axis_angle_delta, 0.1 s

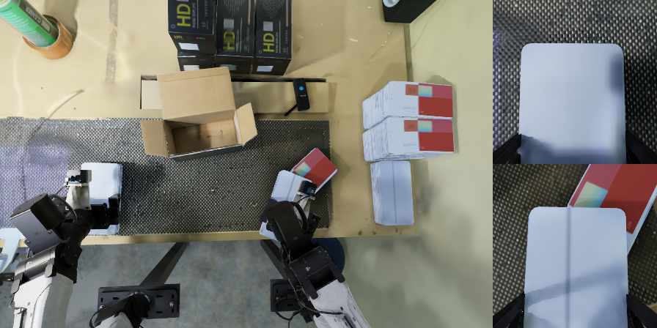R 250 -163 70, 43 -13 -89, -35 -94 -3, 90. L 282 323 52, 48 1 -88, -2 -100 -2, 90. Camera 302 10 769, 9 -9 -99, -1 -100 9

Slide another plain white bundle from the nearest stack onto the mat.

right position: 1.8 2.9 2.0; rotation: 0.06 -0.66 -0.75 10.0; gripper: 4.9
left position: 4.3 3.9 1.6; rotation: 0.21 -0.95 0.21 6.7; gripper: 4.9
